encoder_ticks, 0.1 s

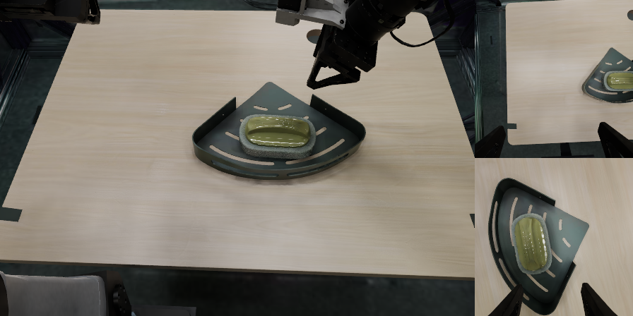R joints 38 124 117 -62 -16 -37, 366 38 150, 10 44 -89, 98 -22 0, 61. L joints 12 77 99 -83 5 12, 278 353 308, 48 1 -88, -2 -100 -2, 95. Camera -47 131 555, 52 4 -85, 5 -100 -2
2480,3455,3377,1345,1862,1632,61,2184,2921,3169,1098,2110,2184,95

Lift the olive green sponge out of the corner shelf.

2515,3494,3384,1368,1838,1605,59,2184,2921,3169,1098,2110,2184,95
